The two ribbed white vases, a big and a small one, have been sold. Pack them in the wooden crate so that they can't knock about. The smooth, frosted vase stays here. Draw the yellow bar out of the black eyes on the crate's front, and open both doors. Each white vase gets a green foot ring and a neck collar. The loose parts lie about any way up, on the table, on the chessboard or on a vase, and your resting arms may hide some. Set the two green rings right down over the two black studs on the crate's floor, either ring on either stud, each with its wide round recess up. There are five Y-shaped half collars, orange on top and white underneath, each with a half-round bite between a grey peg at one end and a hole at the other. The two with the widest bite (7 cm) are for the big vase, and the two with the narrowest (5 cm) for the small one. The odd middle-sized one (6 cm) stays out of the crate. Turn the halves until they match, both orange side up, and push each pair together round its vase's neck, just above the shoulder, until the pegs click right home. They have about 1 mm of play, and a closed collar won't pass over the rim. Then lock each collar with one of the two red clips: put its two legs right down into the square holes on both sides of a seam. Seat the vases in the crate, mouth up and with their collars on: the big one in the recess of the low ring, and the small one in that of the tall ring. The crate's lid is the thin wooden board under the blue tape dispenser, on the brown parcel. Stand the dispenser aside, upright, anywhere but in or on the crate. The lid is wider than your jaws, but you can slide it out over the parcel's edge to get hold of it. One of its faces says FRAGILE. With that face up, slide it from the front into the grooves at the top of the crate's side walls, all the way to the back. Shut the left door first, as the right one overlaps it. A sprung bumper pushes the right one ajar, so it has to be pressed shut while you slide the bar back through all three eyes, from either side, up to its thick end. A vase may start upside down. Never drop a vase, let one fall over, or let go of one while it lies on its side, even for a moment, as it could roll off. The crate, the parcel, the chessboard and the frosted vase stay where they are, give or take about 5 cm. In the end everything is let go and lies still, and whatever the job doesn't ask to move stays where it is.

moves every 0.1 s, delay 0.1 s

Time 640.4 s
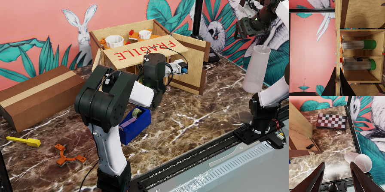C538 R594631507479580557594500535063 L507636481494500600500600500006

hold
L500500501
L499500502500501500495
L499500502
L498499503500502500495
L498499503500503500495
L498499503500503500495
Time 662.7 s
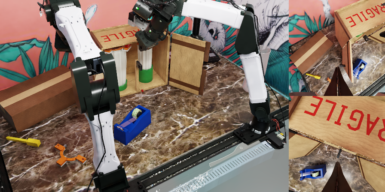C538 R497639496461583539571499571000 L447624467502580560600499497000

R499498501
R499498501
R506492502500495499500 L500501501504501502500
R513486503500490497500 L499504501507502504500
R524482504500487497500 L500513500507502504500
R532480504499485498500 L502514498507502504500
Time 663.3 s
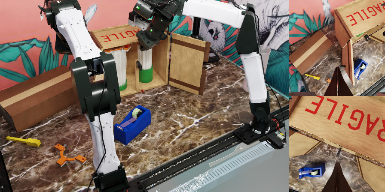C538 R499638496461584538568498574000 L447627467503580559600499497000

R537478508500486500500 L500511500507502504500
R538482509500486501500 L499512501506501503500
R530488508500487501500 L498509501505501503500
R529494508500488501500 L502506500504500503500
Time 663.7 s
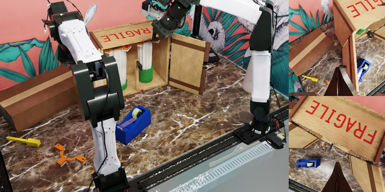C538 R511630500457583536561498579000 L448635465502580560600500497000

R529496507500488501500 L506500500504499504500
R531497508499488501500 L509498499503498504500
R534496507499489501500 L513496499503499503500
R535497505498488500500 L514496499503499502500
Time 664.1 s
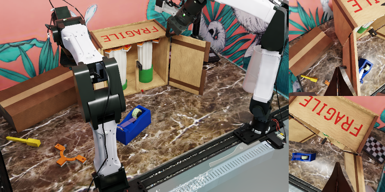C538 R524628504455583533556498583000 L449637465500580560600501497000

R537501502497488499500 L514496498503499502500
R525503498496489499500 L510496498503499502500
R525503499496490500500 L511495498503498502500
R527502503497490501500 L512496498504497501500
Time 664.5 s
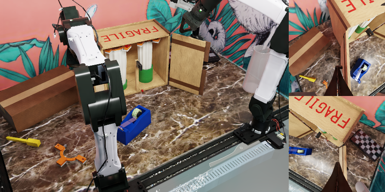C538 R536626507453582532553498585000 L453637465500580560600502497000

R531501504497490502500 L513496498503497501500
R534498509498491503500 L521496499504497501500
R531497509498490504500 L529495501504497501500
R522501508497491504500 L536495508504498500500
